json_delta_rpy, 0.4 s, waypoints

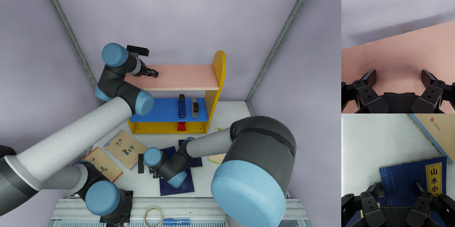R 194 125 25, 21 5 -98, 97 8 21, 62. L 519 152 432, 65 -23 -73, -34 -94 0, 78. Camera -133 32 898, 64 1 -77, 0 -100 -1

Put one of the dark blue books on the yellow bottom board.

{"right": {"position": {"x": -0.1, "y": -0.1, "z": -4.0}, "rotation": {"roll": 0.0, "pitch": 0.0, "yaw": -0.1}}, "left": {"position": {"x": -0.9, "y": -0.1, "z": -9.1}, "rotation": {"roll": 0.6, "pitch": 1.0, "yaw": -0.1}}}
